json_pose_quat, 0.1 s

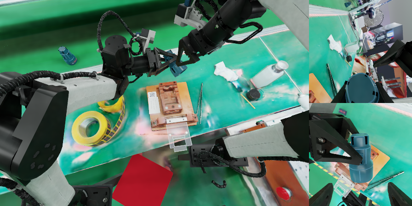R 297 -197 219, 14 38 -91, 41 -86 -30, 81. L 334 -164 176, -4 -100 -6, -33 -4 94, 39. Camera 51 -18 559, 36 -11 -93, -28 -96 1
{"right": {"position": [0.297, -0.197, 0.219], "rotation": [0.179, -0.959, -0.193, -0.107], "gripper": 0.081}, "left": {"position": [0.334, -0.164, 0.176], "rotation": [0.679, 0.714, -0.134, 0.100], "gripper": 0.039}}

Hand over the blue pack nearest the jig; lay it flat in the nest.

{"right": {"position": [0.300, -0.189, 0.193], "rotation": [0.171, -0.957, -0.207, -0.105], "gripper": 0.080}, "left": {"gripper": 0.000}}
